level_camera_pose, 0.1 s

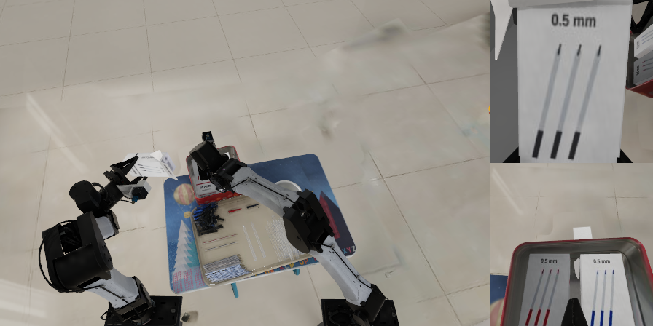R -118 859 581, -21 68 70, 96 3 27, 0. L -326 779 509, 55 2 83, 30 93 -23, 62. Camera 966, 0 83 56, 100 0 0
R471715395479568570596503527000 L418695377555502583530593477062

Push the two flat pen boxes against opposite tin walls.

R471721393481572567596499528000 L418695377555502583530593477021
